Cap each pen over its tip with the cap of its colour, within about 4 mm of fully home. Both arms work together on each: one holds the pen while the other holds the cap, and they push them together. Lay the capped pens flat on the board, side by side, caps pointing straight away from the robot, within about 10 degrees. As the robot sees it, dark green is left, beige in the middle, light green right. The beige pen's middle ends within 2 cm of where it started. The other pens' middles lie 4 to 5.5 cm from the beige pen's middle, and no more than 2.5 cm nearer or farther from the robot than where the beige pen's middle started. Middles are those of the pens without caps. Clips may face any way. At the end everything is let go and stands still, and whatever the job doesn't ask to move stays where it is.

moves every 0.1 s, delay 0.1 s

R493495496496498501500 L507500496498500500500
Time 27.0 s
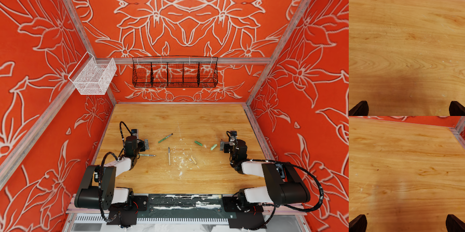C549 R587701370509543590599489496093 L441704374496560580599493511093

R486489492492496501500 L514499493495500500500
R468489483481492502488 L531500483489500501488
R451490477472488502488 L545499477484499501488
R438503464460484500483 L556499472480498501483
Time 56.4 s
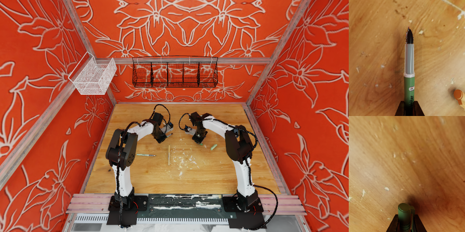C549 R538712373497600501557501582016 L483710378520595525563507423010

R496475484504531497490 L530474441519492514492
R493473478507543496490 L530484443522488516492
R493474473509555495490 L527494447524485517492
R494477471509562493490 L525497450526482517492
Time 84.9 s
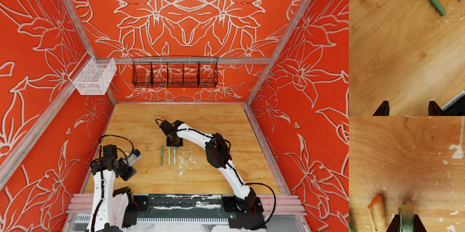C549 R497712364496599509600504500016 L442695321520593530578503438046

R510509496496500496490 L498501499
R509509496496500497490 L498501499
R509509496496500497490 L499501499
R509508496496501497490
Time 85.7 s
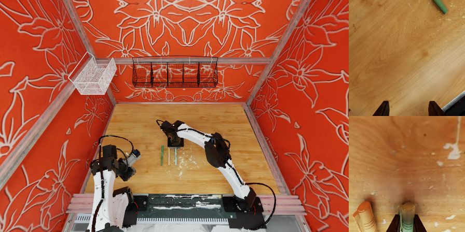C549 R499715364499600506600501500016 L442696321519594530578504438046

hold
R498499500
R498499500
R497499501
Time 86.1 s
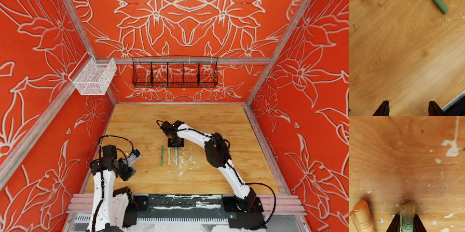C549 R499715363500600506600500500016 L442696321519594530578504438046

R497499501
R498499501
R498499501
R499498501
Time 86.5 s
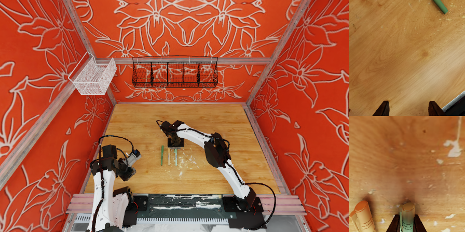C549 R499715364500600505600500500016 L442696321519593530578504438046

hold
hold
R499499500501500501519
R499499500501500501520
R500499500501501500516
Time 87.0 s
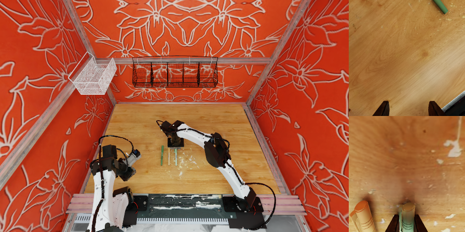C549 R499715364500600505600500500033 L442696321519593530578504438046

hold
hold
hold
R500497501
R500494501
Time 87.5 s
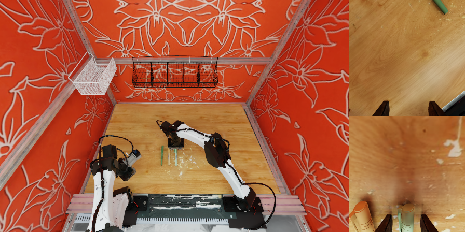C549 R499715363500600505600500500034 L442696321519594530578503438046

R499488502
R498483502
R498474503
R500468503
R511468501
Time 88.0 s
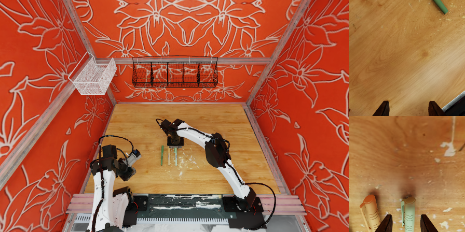C549 R498710365498600507600502500034 L442696321519594530578503438046

R522469498
R540467497499500498506
R554457499500500500506
R562458502502500501507
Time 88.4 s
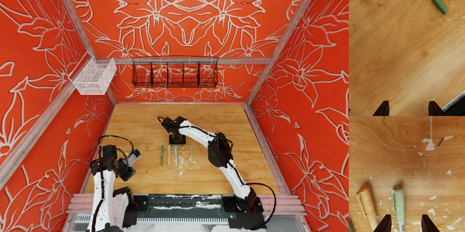C549 R507705363501600504600499499039 L442696321519594530578503438046

R563465504503499502500
R557478502502497502505
R551487503502496502500
R535494504503496502500
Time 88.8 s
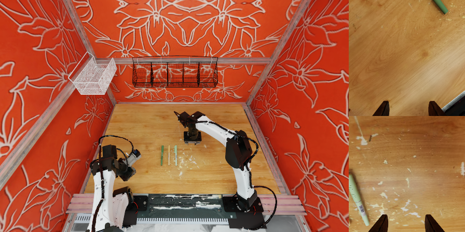C549 R528697363502600503600498497045 L442696321519594530578503438046

R523495504503496503500
R509499504504496503500
R502504504504497503500
R498501503503497503500
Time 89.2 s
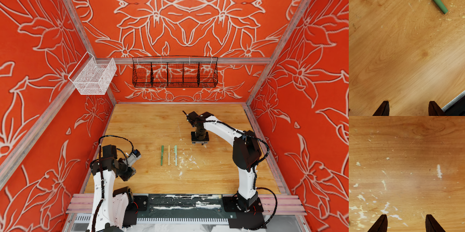C549 R535699363502600503600498498045 L442696321519594530578503438046

R497497504503498503500
R496492504503498503500
R497492502503499502500
R498492501502499502500
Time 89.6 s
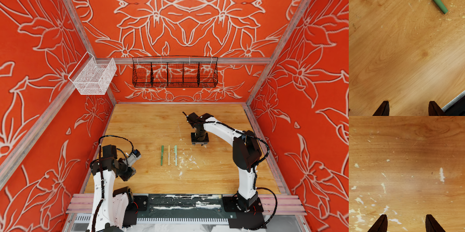C549 R535701363501600504600499499045 L442696321519594530578503438046

R498492501502499502500
R499493501
R498493501
R499496501
hold
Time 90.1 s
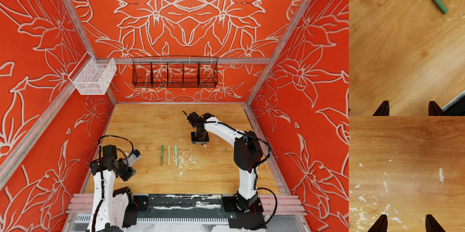C549 R535699364500600506600500500045 L442696321519594530578503438046

hold
hold
hold
hold
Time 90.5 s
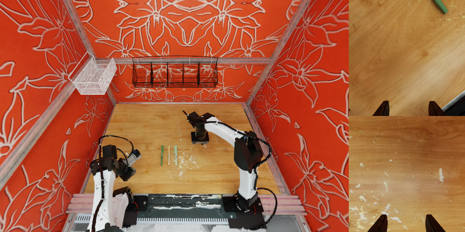C549 R535698364500600506600500500045 L442696321519594530578503438046

hold
hold
hold
hold
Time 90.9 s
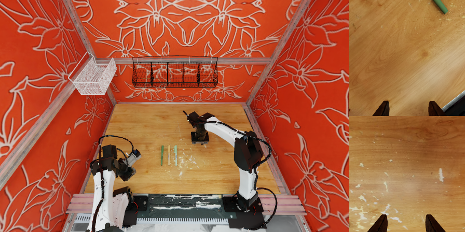C549 R535698364500600506600500500045 L442696321519594530578503438046

hold
hold
hold
hold
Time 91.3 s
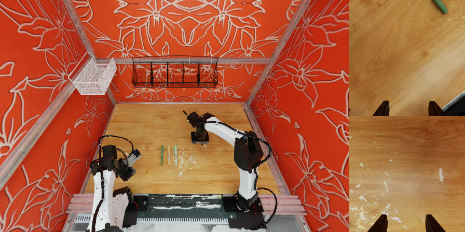C549 R535698364500600506600500500045 L442696321519594530578503438046

done
